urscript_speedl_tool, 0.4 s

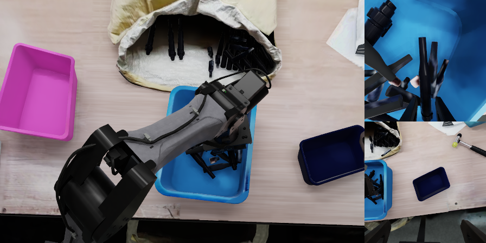R 330 500 165, 7 88 47, 99 1 -17, 92. L 110 759 247, 22 97 1, 97 -22 12, 26. Camera 812, 0 93 37, 100 0 0

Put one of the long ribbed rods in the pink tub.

speedl(in_tool([0.000, 0.000, 0.000, 0.00, 0.00, 0.00]), a=5) # right
rq_move(0) # right
speedl(in_tool([-0.002, 0.002, 0.017, 0.00, 0.00, 0.00]), a=5) # left
rq_move(186) # left
